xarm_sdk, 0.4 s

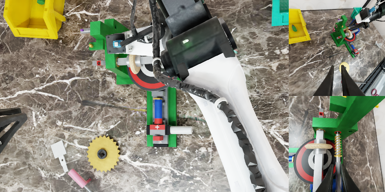R 447 -18 100, 20 58 -79, 97 2 26, 20. L 295 216 202, 50 -51 -71, -47 -84 27, 18. Camera 299 -189 692, 7 32 -95, 3 -95 -32
right.set_servo_cartesian([446.7, -17.7, 100.2, 161.9, -33.5, 101.4])
right.set_gripper_position(178)
left.set_servo_cartesian([294.6, 216.3, 201.6, 158.8, -40.8, -14.8])
left.set_gripper_position(164)

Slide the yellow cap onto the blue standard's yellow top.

right.set_servo_cartesian([446.5, -45.5, 153.4, 165.6, -34.4, 94.0])
right.set_gripper_position(175)
left.set_servo_cartesian([294.5, 216.2, 201.6, 158.8, -40.7, -14.8])
left.set_gripper_position(161)
